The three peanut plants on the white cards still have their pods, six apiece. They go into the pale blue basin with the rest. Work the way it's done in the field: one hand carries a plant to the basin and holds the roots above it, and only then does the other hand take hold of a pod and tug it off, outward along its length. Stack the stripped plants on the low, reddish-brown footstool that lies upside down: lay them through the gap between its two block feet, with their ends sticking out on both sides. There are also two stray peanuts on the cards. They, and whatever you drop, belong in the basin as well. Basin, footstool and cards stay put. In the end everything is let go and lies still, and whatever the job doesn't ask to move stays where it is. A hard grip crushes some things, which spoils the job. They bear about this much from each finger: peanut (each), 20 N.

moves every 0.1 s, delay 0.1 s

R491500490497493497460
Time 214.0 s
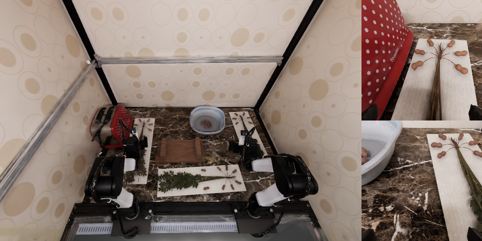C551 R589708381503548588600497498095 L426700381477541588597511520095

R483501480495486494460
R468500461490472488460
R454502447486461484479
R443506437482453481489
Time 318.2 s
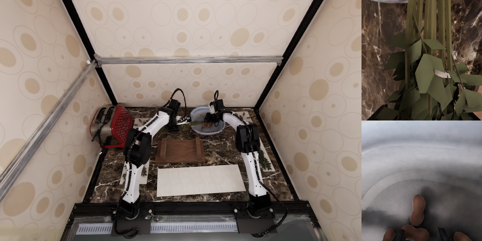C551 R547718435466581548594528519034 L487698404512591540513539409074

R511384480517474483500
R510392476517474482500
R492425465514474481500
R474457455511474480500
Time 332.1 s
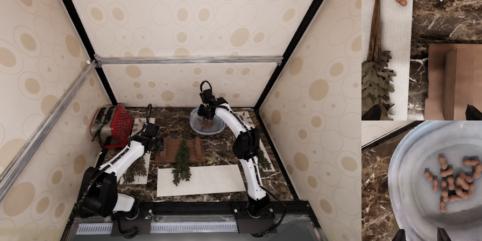C551 R534688418490586550592527473034 L453696364496587548600502505089

L442521532519507499500
L447516535521508499500
L463509532519509500500
L476504527516510501500
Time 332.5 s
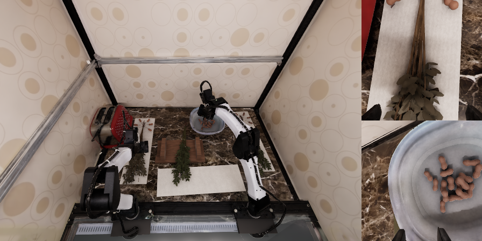C551 R534688418490586550592527473034 L430707368494583556600501510089

L492495521513509501500
L500492516511508501500
L502494510508506500500
L501497506505504500500
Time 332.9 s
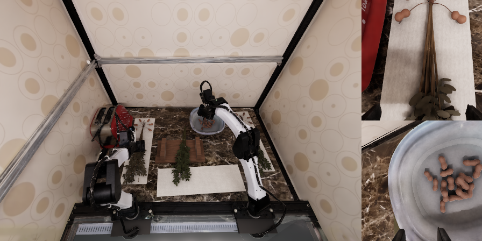C551 R534688418490586550592527473034 L426708373496578563600501505089

L501498503504503500500
L500499502503503500500
L500500502503503500500
L500499502
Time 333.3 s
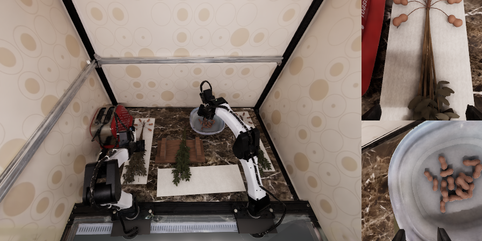C551 R534688418490586550592527473034 L426708374498576565600501503089

L501499502
hold
hold
hold
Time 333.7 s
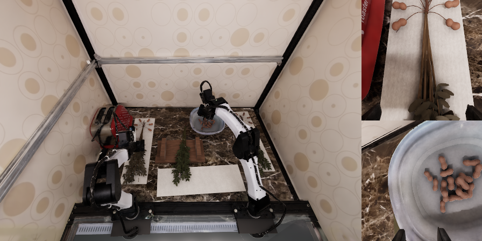C551 R534688418490586550592527473034 L427707375499575567600501501089

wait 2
L501509498493500500491
L503517497488500500491
L503522496485500500494
L502519498485500501500
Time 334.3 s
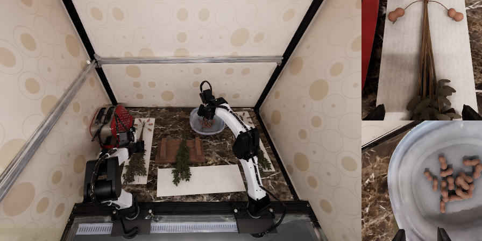C551 R534688418490586550592527473034 L427711374500579561600500501081

L502519499490500501500
L502520500494500502500
L500519499497499502500
L500517501
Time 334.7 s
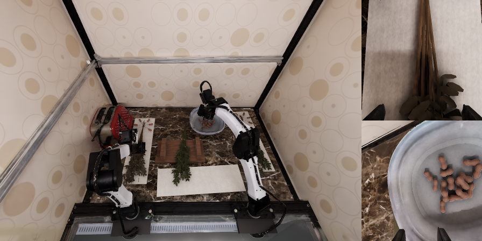C551 R534688418490586550592527473034 L427719373501585552600498500080

L500510501
L500504502
L500501502
hold
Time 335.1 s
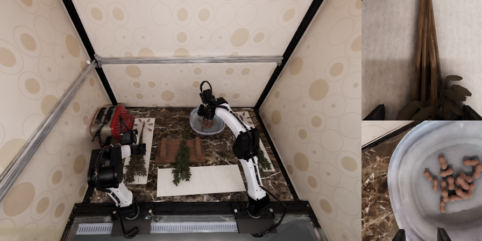C551 R534688418490586550592527473034 L427722373501585553600499500080

hold
hold
hold
hold
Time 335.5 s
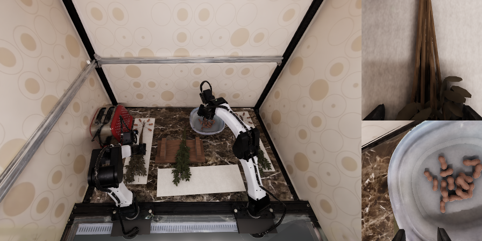C551 R534688418490586550592527473034 L428722373500585553600500500080

hold
hold
hold
hold
L501501500500500500460
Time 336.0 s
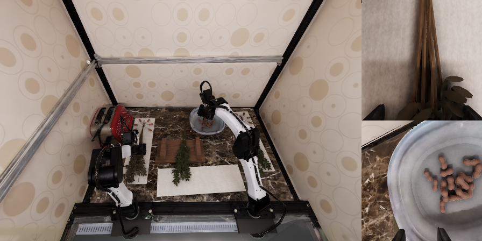C551 R534688418490586550592527473034 L427722373499585552600501501080

L502502500500500500460
L502502499500500500460
L502503499500500500460
L501503499500500500460
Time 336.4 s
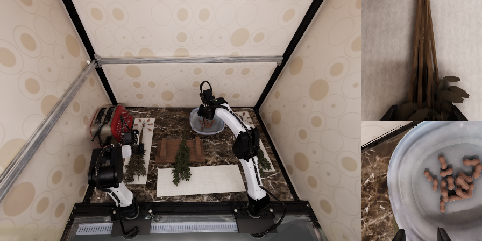C551 R534688418490586550592527473034 L428722373499585552600501501053

L501503499500500500460
L501491499
L501479499
L505455502499501500490
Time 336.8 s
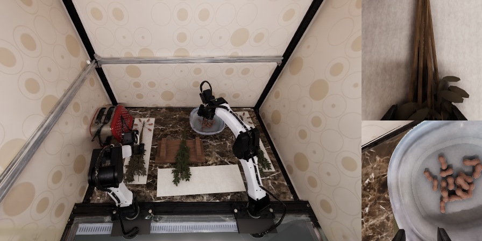C551 R534688418490586550592527473034 L428722373499585552600501501053

L508431506500502500490
L524424523504513503490
L539428534507523506490
L553445538506532509490
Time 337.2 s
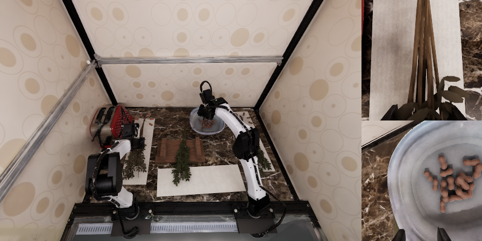C551 R534688418490586550592527473034 L432705378501585553600502495053

L559457538504536511490
L560471542504538512490
L561478545506540512490
L564487547508542512490
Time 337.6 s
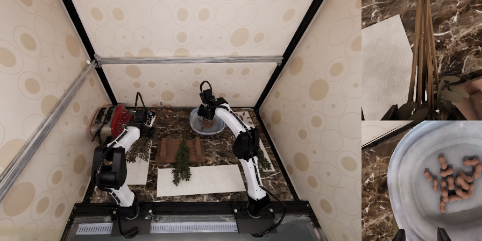C551 R534688418490586550592527473034 L451694392510583555592513462053

L566493549509544512490
L569495551510546512490
L570494552511547511490
L563491546510543510490
